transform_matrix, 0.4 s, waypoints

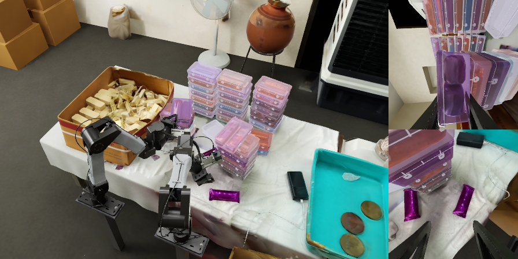R 246 -217 150, 45 -46 -77, -76 -64 -6, 75. L 442 38 192, 100 0 -6, -6 4 -100, 41. Camera -462 -466 1200, 63 28 -72, 41 -91 0
right matrix: 0.467 -0.764 0.446 0.246 -0.615 -0.642 -0.457 -0.217 0.636 -0.061 -0.770 0.150; gripper: 0.075
left matrix: -0.002 -0.058 0.998 0.442 -0.999 0.039 0.000 0.038 -0.039 -0.998 -0.058 0.192; gripper: 0.041

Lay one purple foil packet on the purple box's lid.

right matrix: 0.316 -0.908 0.276 0.243 -0.690 -0.419 -0.590 -0.262 0.652 -0.004 -0.759 0.100
left matrix: -0.007 -0.011 1.000 0.440 -1.000 0.006 -0.007 0.037 -0.006 -1.000 -0.011 0.220; gripper: 0.030
